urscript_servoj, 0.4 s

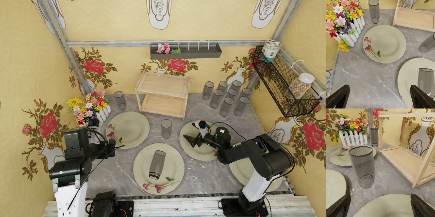R joints 20 100 27 63 -32 -6, 354 -86 113, 60 78 -16, 79 -61 0, 90. L joints 8 44 68 -69 8 6, 199 311 282, 71 -2 -70, -1 -100 1, 90. Camera -125 61 887, 64 0 -77, -2 -100 -1
servoj([0.3506, 1.7533, 0.4663, 1.0996, -0.5643, -0.1067]) # right
rq_move(1) # right
servoj([0.1458, 0.7619, 1.1810, -1.2109, 0.1342, 0.1014]) # left
rq_move(3) # left

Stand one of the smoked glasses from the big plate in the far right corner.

servoj([0.4443, 1.7972, 0.5595, 1.0151, -0.5965, -0.1198]) # right
rq_move(0) # right
servoj([0.3717, 0.7862, 1.2475, -1.2158, 0.3421, 0.2777]) # left
rq_move(0) # left
